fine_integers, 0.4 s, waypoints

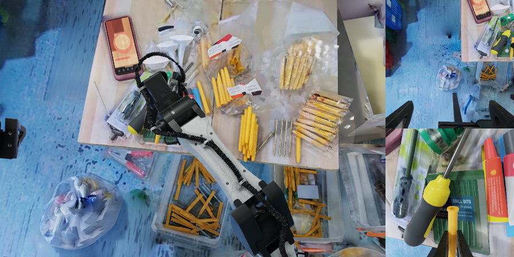R 415 87 48, 26 26 -93, -4 -96 -28, 10. L 274 357 296, 45 1 -89, 2 -100 0, 94. Camera 106 -33 975, 31 4 -95, 13 -99 0
41517,8736,4828,-28385,1040,-3624,1019,27444,35730,29626,-30521,-331,-7189,9400

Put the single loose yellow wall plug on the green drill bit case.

41135,8857,3410,-28504,1075,-3333,0,27439,35727,29627,-30522,-328,-7187,9400
